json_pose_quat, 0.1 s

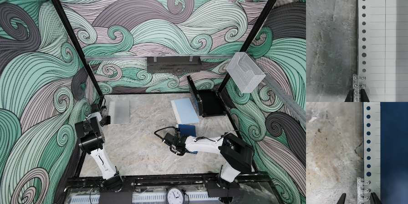R 225 -62 24, 40 -3 -92, -18 -98 -4, 27. L 428 463 21, 40 5 -91, 11 -99 0, 7. Camera -103 95 889, 64 -1 -76, -2 -100 -1
{"right": {"position": [0.225, -0.062, 0.024], "rotation": [0.003, -0.975, 0.091, -0.205], "gripper": 0.027}, "left": {"position": [0.428, 0.463, 0.021], "rotation": [0.013, -0.977, -0.052, -0.206], "gripper": 0.007}}

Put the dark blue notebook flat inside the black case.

{"right": {"gripper": 0.028}, "left": {"position": [0.430, 0.465, 0.024], "rotation": [0.012, -0.975, -0.055, -0.214], "gripper": 0.000}}
